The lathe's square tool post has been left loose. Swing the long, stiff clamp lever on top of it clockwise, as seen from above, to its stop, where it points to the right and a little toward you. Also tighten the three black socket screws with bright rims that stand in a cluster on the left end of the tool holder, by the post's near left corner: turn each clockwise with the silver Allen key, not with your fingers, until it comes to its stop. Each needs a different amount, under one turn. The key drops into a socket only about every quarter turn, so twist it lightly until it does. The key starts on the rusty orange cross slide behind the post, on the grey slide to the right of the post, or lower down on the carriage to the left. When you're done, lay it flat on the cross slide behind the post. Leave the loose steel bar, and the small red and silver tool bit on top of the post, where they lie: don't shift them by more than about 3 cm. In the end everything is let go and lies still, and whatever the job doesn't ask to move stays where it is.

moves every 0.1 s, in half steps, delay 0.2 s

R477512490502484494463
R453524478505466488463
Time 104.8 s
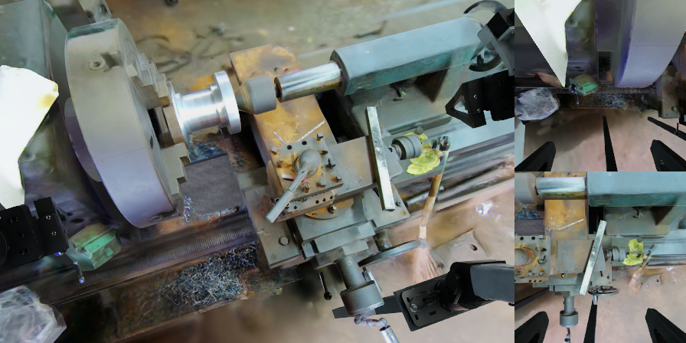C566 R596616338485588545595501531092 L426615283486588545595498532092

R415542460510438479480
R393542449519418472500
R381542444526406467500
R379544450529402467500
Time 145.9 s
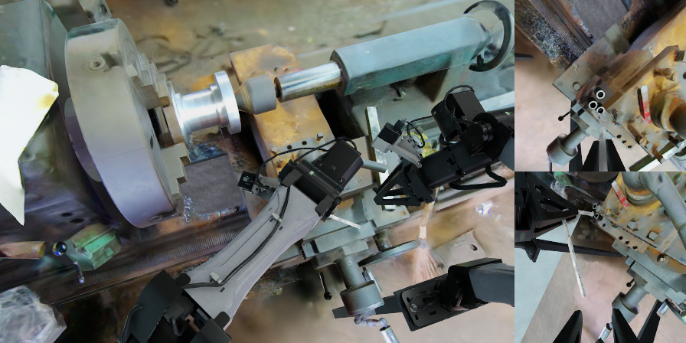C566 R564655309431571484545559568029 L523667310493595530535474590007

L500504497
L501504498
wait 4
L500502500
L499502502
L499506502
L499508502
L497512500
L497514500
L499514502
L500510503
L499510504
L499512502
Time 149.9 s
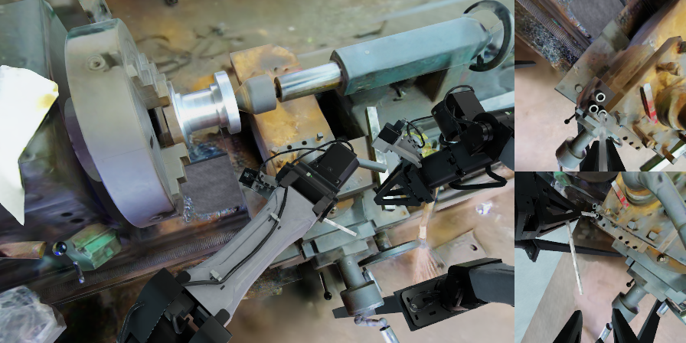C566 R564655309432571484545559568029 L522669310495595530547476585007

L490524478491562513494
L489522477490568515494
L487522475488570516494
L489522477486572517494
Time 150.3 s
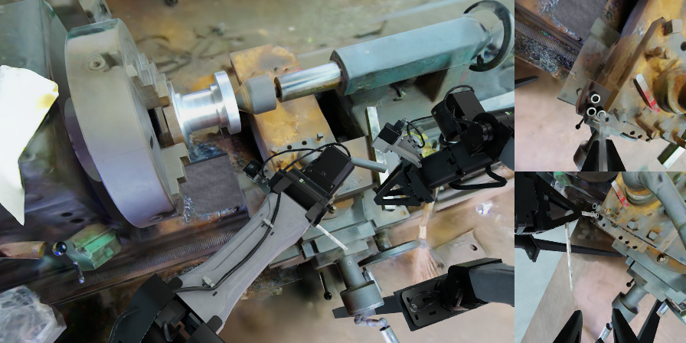C566 R564655309432571483545559568029 L522669310500594533570476568007

L487522478484574518494
L486522477484576518494
L486522477484576518494
L484522476484574518494
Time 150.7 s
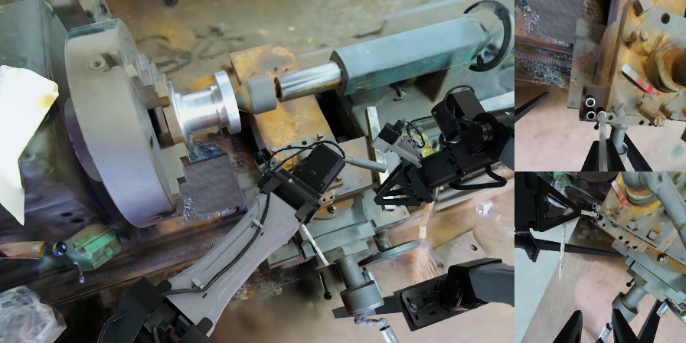C566 R564655309432571483545559568029 L521669311505595531589482541007

L484522476484574518494
L486518480487574518494
L486518483487574518494
L487518481488554516494
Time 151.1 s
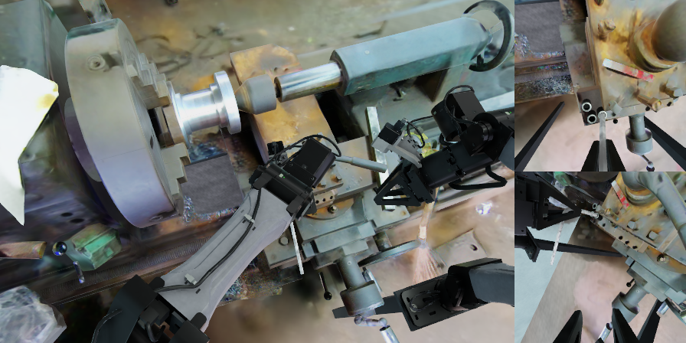C566 R564655309432571483545559568029 L521670311510596527599487508007

L490516481489534512494
L489512479488518511494
L489512479489510509494
L489512479488506508494
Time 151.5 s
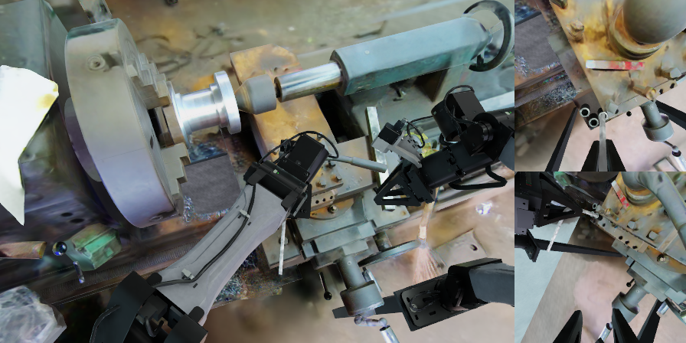C566 R564655309432571483545559568029 L521670311513596525599490487007

L489512479488504508494
L489512479488502508494
L489510479488500508494
L489510479489500506494
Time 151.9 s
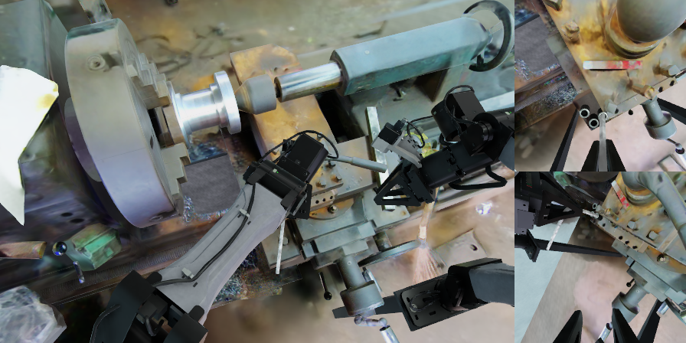C566 R564655309432571483545559568029 L521671311513596525598491485007

L489510479489500506494
L489510479492500506494
L489510479492500506494
L489510479492500506494
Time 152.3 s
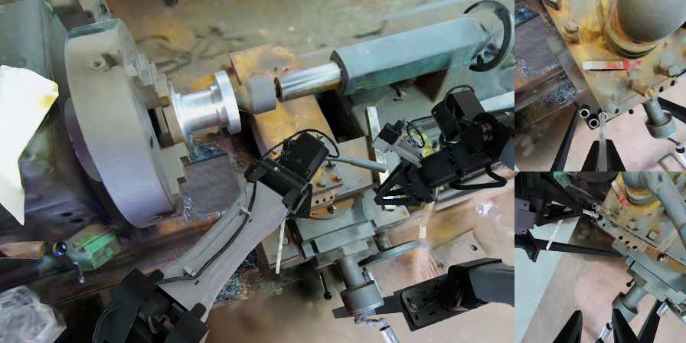C566 R564655309432571483545559568029 L521671311512596524598491484007

L489508482493530508494
L489504485496560510494
L486504485498586511494
L486504485499600513494
L485506484501606514494
L486506483502610515494
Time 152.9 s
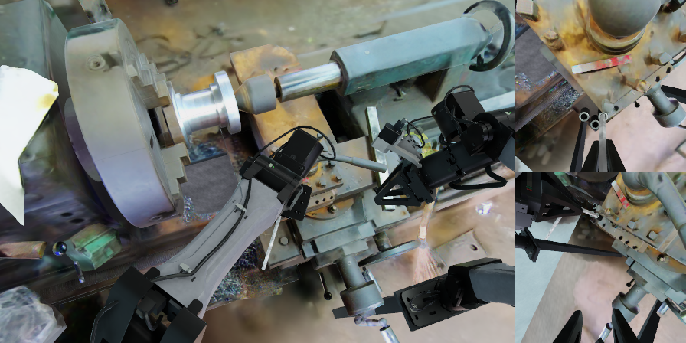C566 R564655309432571483545559568029 L520671312518596520590493456007

L485506481505614515494
L485506481505616515494
L483506480505616515494
L483506480507616514494
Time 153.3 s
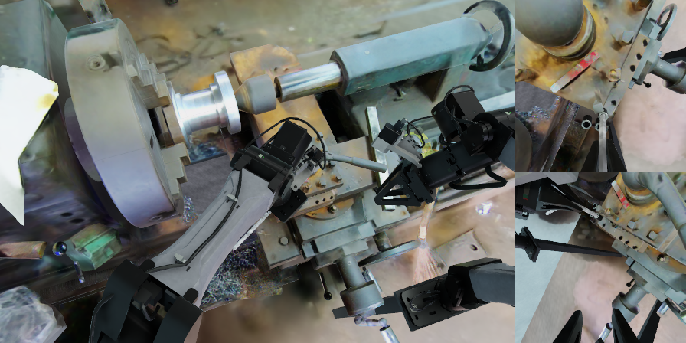C566 R564655309432571483545559568029 L520670313524596514558498419007

L486504488509616511494
L488504495513616509494
L488504495509586508494
L488504492506554505494
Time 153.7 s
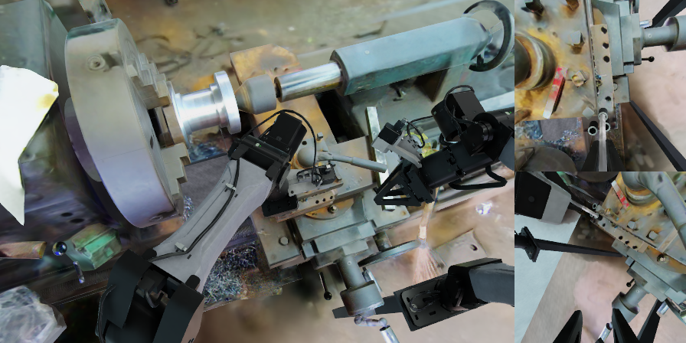C566 R564655309432571483545559568029 L520670313526596508516504401007

L488504492503530505494
L488504492500516506494
L490504494499508504494
L490504494499504504494
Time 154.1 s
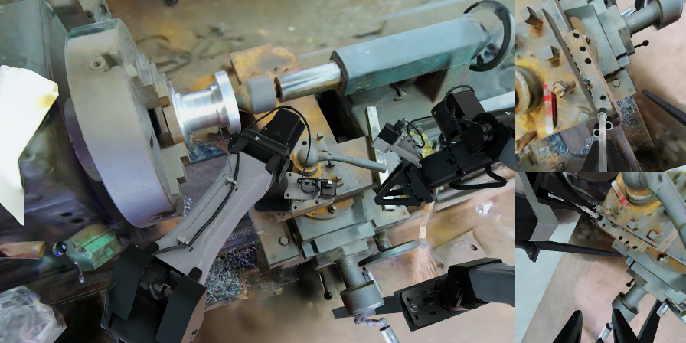C566 R564655309432571483545559568029 L520670313526596505487508401007

L490504494
L490504494
L490504494
L490504494
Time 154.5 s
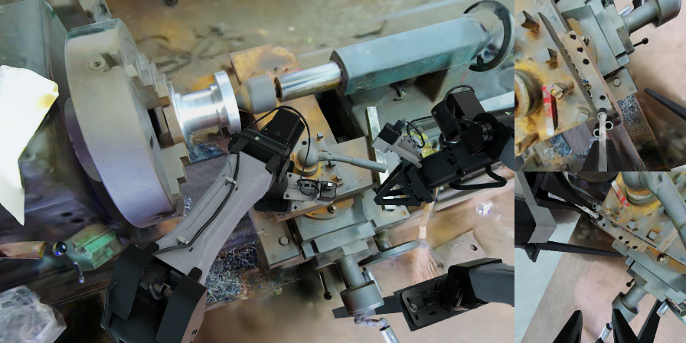C566 R564655309432571483545559568029 L520670313526596505485509402007

L490504494
L491504492
L491504492
L491504492
L491504495500528503494
L491502498505560504494
L493502499507584504494
L492502501512598505494
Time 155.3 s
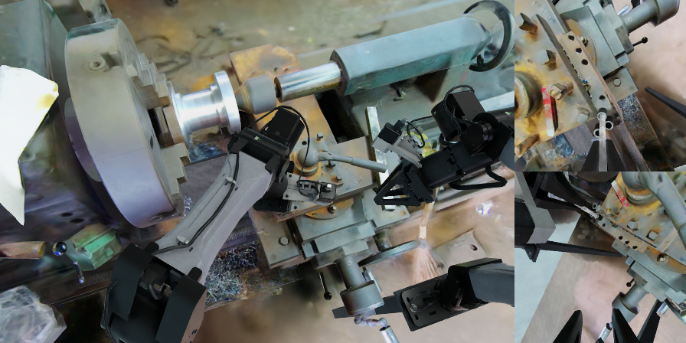C566 R564655309432571483545559568029 L520670313527596504475510404007

L491502498517604505494
L493502496520608504494
L500500500514570505494
L507500501507532504494
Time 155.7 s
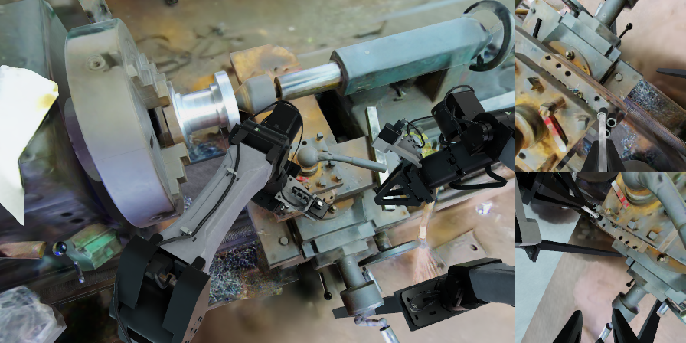C566 R564655309432571483545559568029 L520670314527596499435517426007

L508498499503504508494
L510498498505494512494
L510496498508492518494
L508492499513492522494
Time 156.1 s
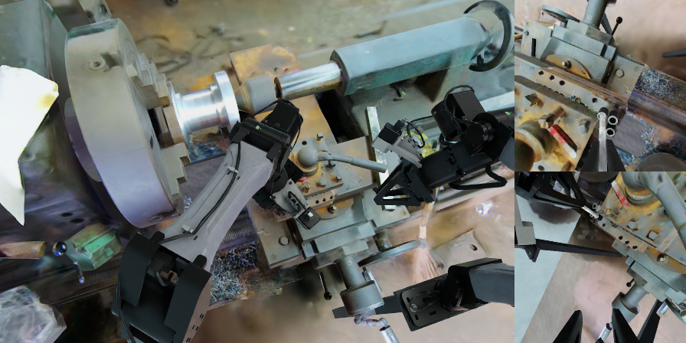C566 R564655309432571484545559568029 L520670314526596498426519436007

L508488499514492526494
L510482498513492527494
L508474499511492521494
L506470500507492514494
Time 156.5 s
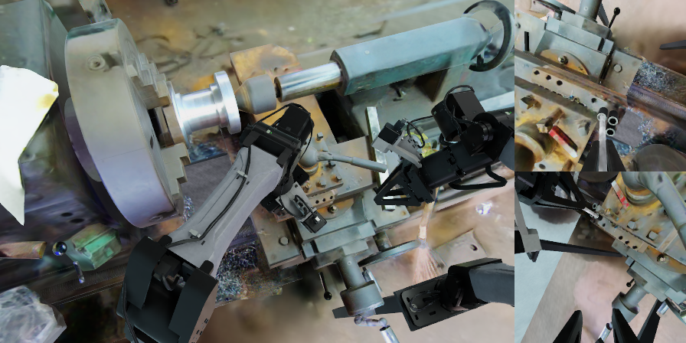C566 R564655309432571484545559568029 L521671313518598502425515436007

L504470501505492507494
L504472501505492504494
L504472501505494504494
L504472501506494502494
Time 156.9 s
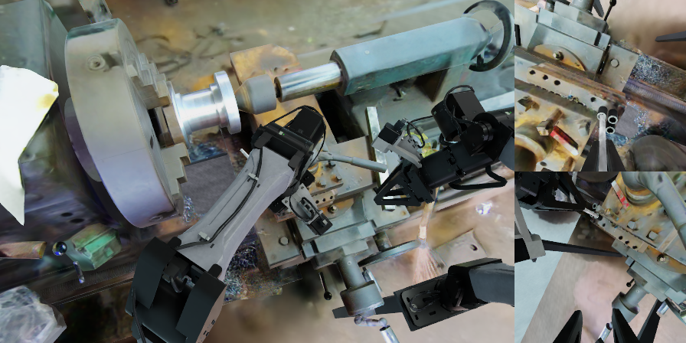C566 R564655309432571484545559568029 L521670313512599504424512436007

L504472501506494502494
L504474501506494502494
L504474501506496502494
L503478503
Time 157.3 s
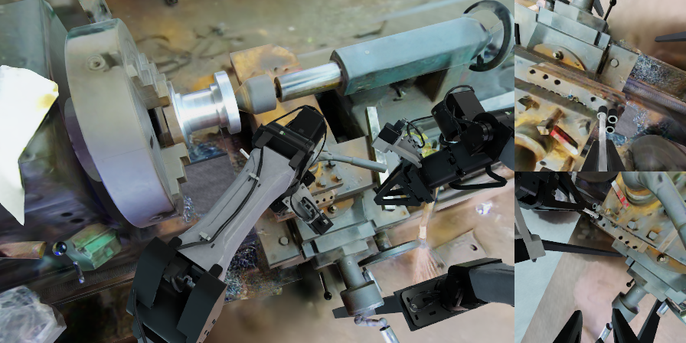C566 R564655309432571484545559568029 L521670313511599504425511435007

L503484503
L520486520511500491494
L533484535517500483494
L535484536517500483494
